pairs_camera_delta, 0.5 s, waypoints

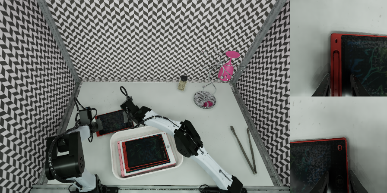R -102 119 1015, -31 8 95, 94 -11 32, 33. L -287 172 972, -3 8 100, 94 -34 5, 31. Camera 882, 0 -63 -77

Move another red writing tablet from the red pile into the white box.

R: position x=+24 y=-41 z=-63 rotation rx=-12.3 ry=-11.7 rz=+1.9 grip=-1 | L: position x=+68 y=-62 z=-40 rotation rx=-2.7 ry=+14.2 rz=-3.6 grip=-1
